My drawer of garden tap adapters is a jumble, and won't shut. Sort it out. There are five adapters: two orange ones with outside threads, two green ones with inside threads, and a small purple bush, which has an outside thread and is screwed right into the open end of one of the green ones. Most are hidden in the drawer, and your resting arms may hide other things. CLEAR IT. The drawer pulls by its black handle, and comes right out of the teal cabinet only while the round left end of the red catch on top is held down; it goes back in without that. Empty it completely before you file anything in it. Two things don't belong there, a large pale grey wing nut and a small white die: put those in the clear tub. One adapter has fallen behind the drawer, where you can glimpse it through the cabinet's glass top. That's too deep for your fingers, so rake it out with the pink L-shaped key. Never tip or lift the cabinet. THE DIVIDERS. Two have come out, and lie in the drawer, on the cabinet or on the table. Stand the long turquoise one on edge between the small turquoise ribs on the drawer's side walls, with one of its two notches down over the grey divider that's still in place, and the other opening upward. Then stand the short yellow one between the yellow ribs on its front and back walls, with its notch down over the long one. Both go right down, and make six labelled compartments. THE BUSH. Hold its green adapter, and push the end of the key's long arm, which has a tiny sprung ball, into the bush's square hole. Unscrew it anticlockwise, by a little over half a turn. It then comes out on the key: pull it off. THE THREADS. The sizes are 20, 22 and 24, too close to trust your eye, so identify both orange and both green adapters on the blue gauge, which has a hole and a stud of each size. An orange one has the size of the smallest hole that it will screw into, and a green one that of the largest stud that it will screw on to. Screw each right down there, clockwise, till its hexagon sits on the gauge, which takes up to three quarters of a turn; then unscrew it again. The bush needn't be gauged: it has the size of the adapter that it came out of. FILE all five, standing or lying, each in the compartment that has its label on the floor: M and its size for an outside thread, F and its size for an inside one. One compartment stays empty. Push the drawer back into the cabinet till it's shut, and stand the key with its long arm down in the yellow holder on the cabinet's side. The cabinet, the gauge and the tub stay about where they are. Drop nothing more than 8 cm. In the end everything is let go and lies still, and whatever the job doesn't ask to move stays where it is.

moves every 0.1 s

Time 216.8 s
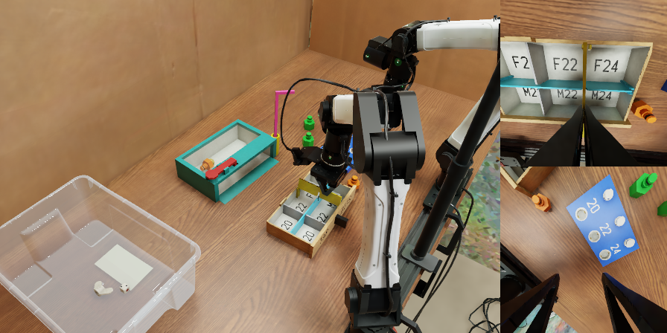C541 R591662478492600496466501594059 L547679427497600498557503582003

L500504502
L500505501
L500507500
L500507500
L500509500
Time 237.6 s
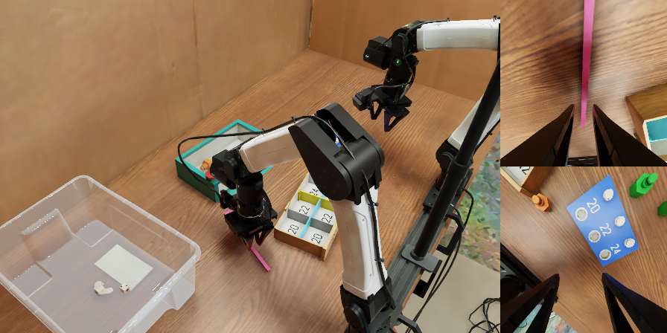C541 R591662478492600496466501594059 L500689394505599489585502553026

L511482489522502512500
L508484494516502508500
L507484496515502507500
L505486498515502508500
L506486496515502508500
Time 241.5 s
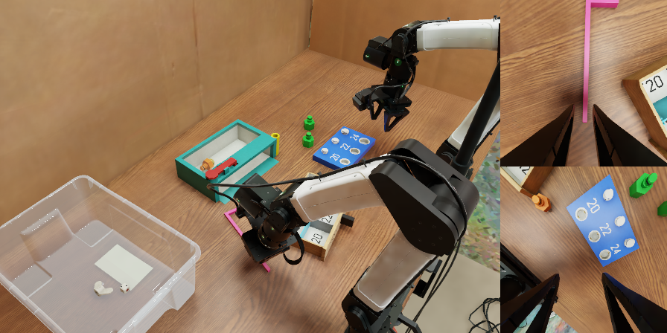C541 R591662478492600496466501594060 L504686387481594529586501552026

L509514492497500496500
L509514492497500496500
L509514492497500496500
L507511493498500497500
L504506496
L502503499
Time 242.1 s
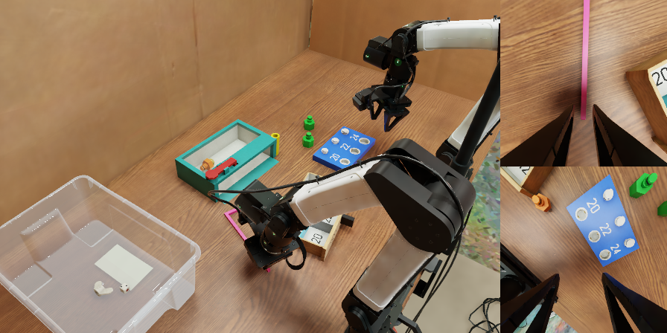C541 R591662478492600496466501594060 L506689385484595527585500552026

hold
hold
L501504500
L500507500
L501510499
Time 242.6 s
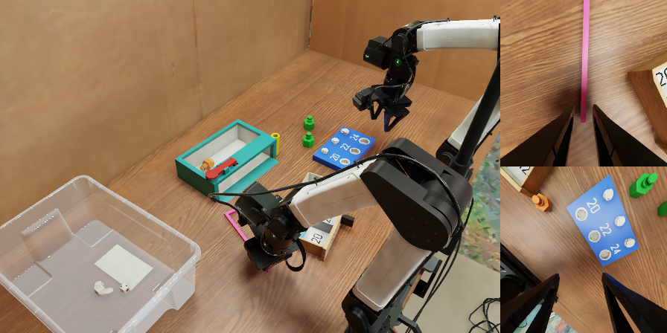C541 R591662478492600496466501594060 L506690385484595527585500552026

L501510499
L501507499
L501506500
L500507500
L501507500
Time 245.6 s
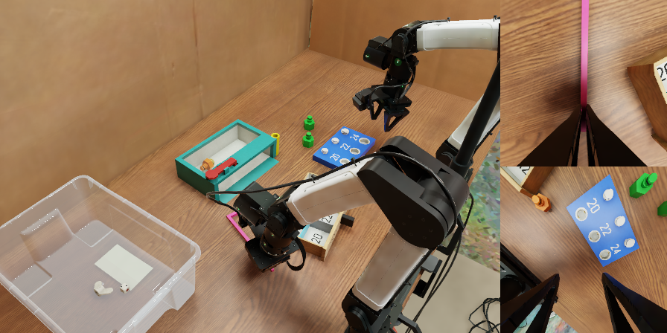C541 R591662478492600496466501594060 L508689384489597523585497552008

L500444530498493501494
L501450542498488503494
L503459543497483502494
L504471535496481501494
L504476531496480500494
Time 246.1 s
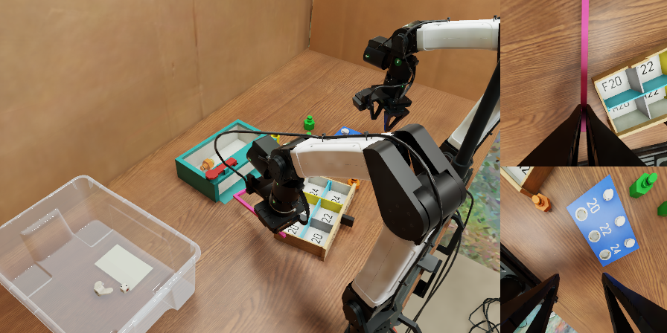C541 R591662478492600496466501594060 L514676396494599513581497559008

L502475530496481501494
L501475530497483502494
L500478527499485503494
L499481521500488503494
L497488515500491504494
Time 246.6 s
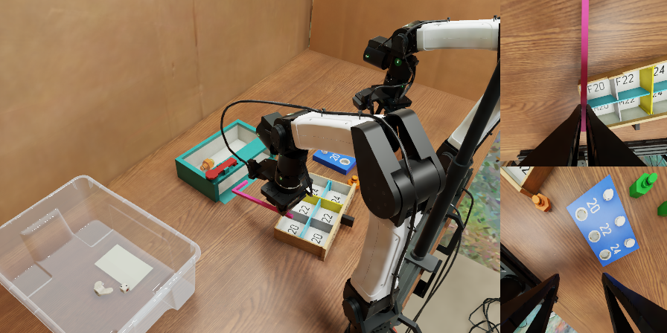C541 R591662478492600496466501594060 L517671403496600506571498570008

L495494512501493504494
L495498510501495504494
L495499511501496504494
L496499511501497504494
L496500510501497504494
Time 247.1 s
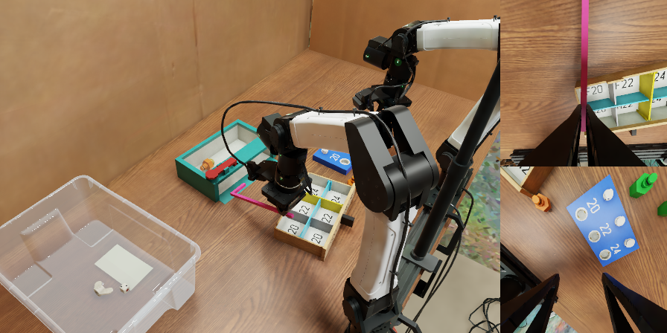C541 R591662478492600496466501594060 L518673405497600504568499574008

L496499509501497504494
L496497507501498504494
L496496506501499504494
L496495506501499504494
L496495505500499504494
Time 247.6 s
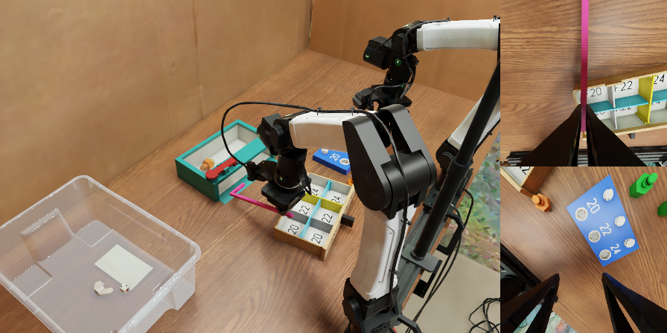C541 R591662478492600496466501594060 L518674406497600505567499574008

L496495505500499504494
L496494505501499504494
L496494505501499504494
L496493505501499503494
L497494505
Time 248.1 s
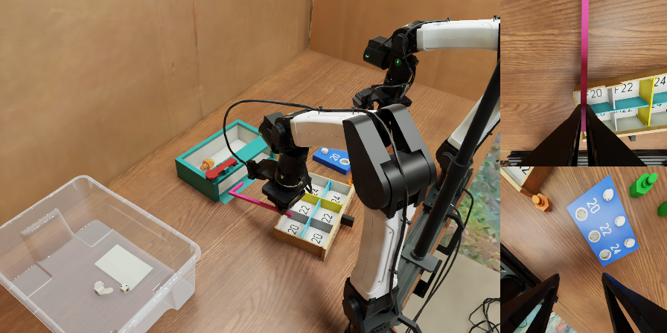C541 R591662478492600496466501594060 L517673407494600504566501575008

L498496503
hold
hold
hold
L492501510501500501494
L483503521502500502494
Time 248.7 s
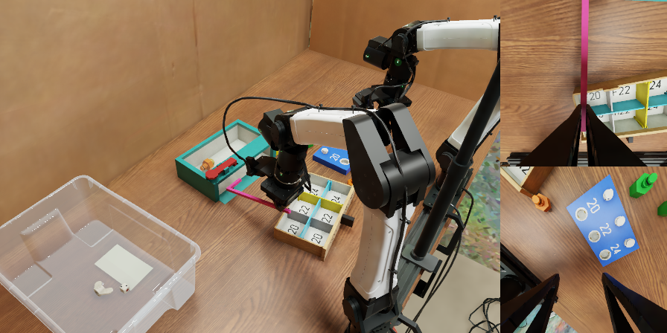C541 R591662478492600496466501594060 L516672410492600506566501575008

L477508526503500503494
L475513524503500504494
L475514520503501505494
L472513518504501506494
L470514515506501509494
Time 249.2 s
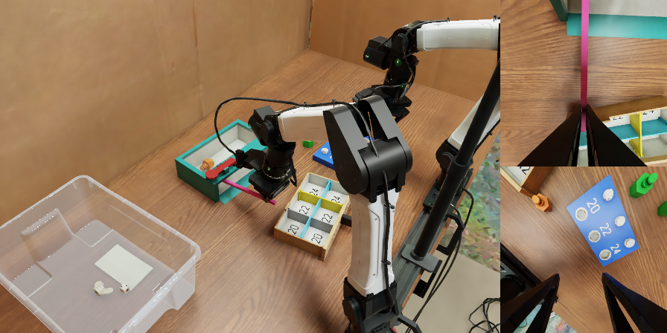C541 R591662478492600496466501594060 L507677421486598513566499575008

L471516512507501510494
L474516509504501508494
L473511508502500507494
L479508503500500505494
L480506505499501503494
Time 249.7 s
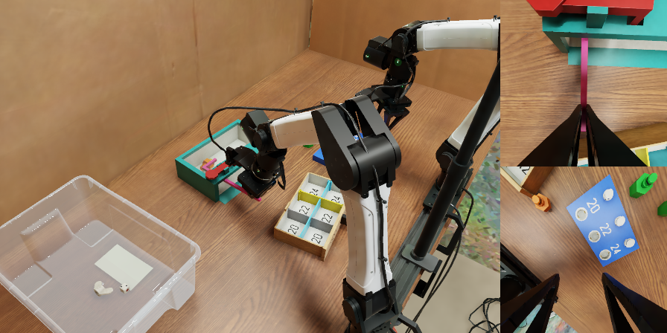C541 R591662478492600496466501594060 L499681428477595521566500575008

L480505507
L480505508
L483505505
L486504503
L487504501499500501494
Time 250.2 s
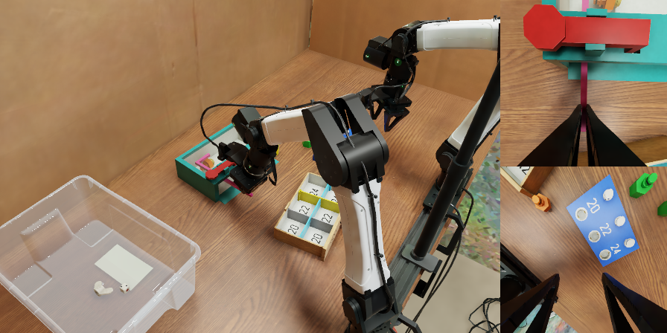C541 R591662478492600496466501594060 L494681432476595522566500575008

L488505500
L488506501
L487505502
L489505499
L492504496
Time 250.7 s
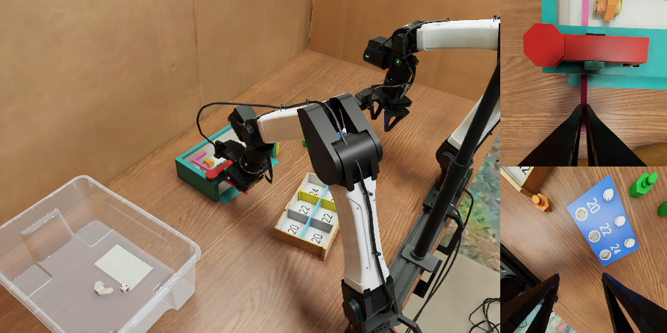C541 R591662478492600496466501594060 L492681434475594522566500575008

L494505495
L494504495
L494505495
L494505495
L495504496
L497502497
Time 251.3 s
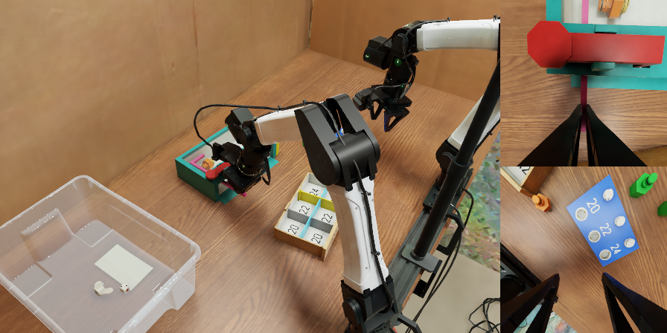C541 R591662478492600496466501594060 L491683433475595521566501575008

hold
hold
hold
L498500502
L496500504
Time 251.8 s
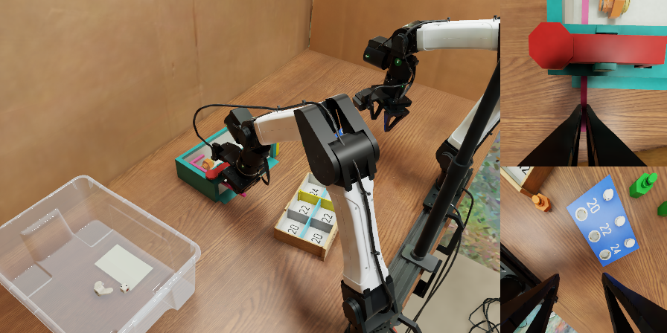C541 R591662478492600496466501594060 L490682433475595521566501575008

L495500505
L495501505
L495501505
L494501505
L494501505
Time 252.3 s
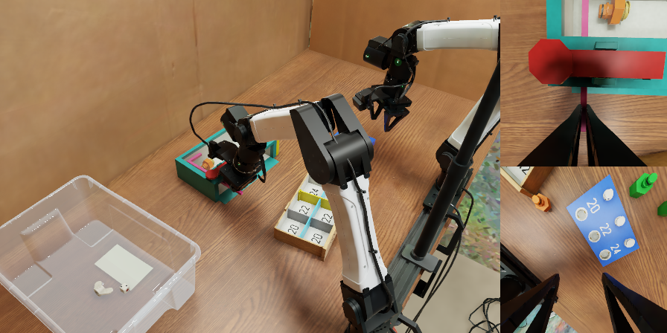C541 R591662478492600496466501594060 L488683435475595520567502575008

L493500507
L500500500500500500494
L500500500500500500494
hold
hold
L500500500499500498494
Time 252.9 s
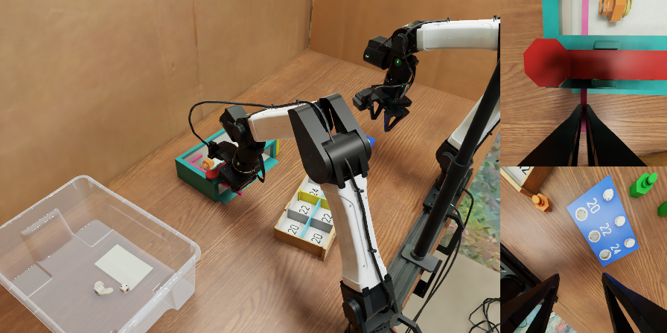C541 R591662478492600496466501594060 L488683435476595518567503574008

L500500500498499496494
L500501502498499495494
L501503503498500494494
L502503504498500493494
L503503504498499493494
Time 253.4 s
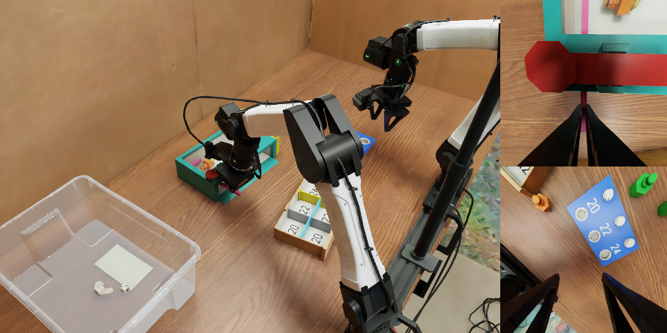C541 R591662478492600496466501594060 L487683434481597512567504574008

L506502507500499495494
L508502509501500496494
L509501510501500497494
L510501511501499497494
L510501512501499497494
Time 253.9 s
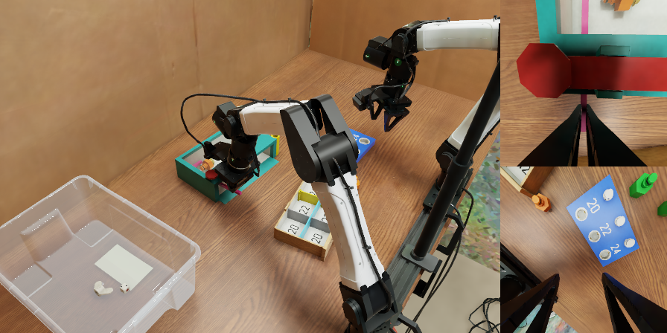C541 R591662478492600496466501594060 L488683435484598510567503574008

L511501514501499497494
L511501513502499498494
L509500511502499498494
L508499510
L507499509
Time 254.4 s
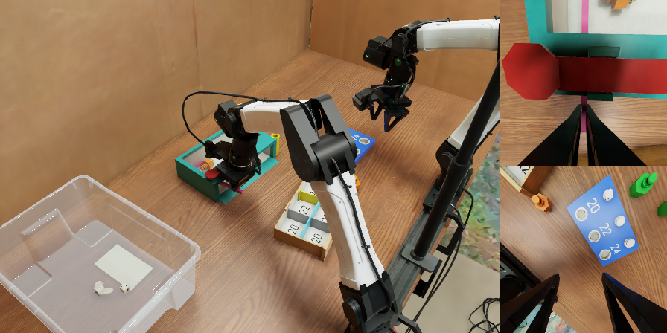C541 R591662478492600496466501594060 L489684436485598509566503575008

L507500509
L507500509
L506500508
L504499506
L502499503
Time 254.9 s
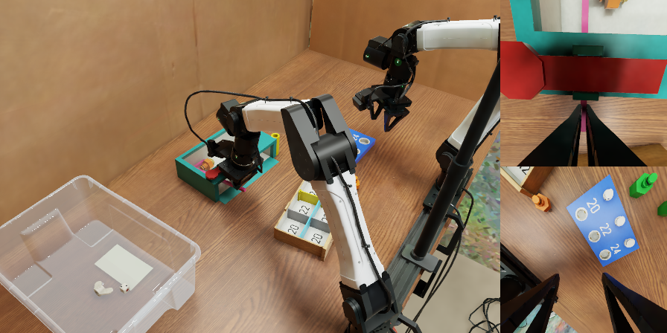C541 R591662478492600496466501594060 L490684438486599510566502575008

hold
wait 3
L505497498
L510495494
L514494491499500499494
L516493486
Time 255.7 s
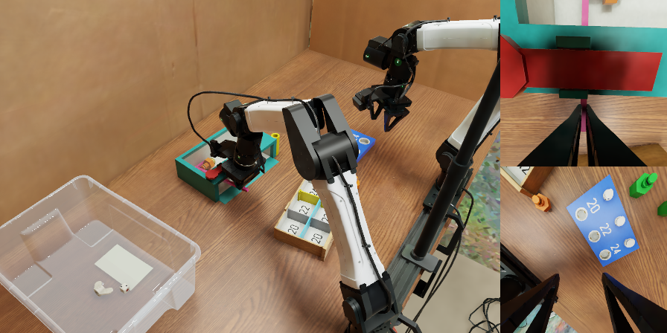C541 R591662478492600496466501594060 L493685439487599511566501575008

L518489482498500498494
L519488480498500498494
L521488479497500497494
L522488477496499496494
L524488475495499495494
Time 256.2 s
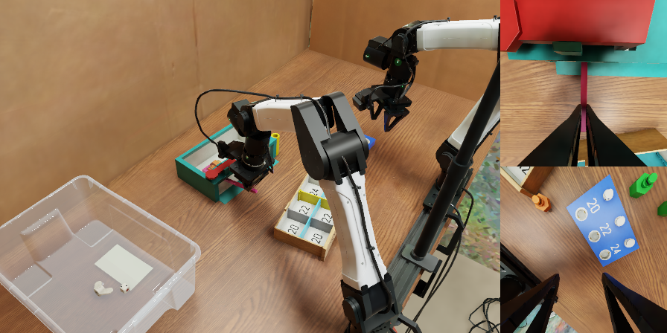C541 R591662478492600496466501594060 L498682435489599508566501575008

L525488474495499495494
L526487473495500495494
L527487473495500495494
L527487474495499495494
L527488474495499495494
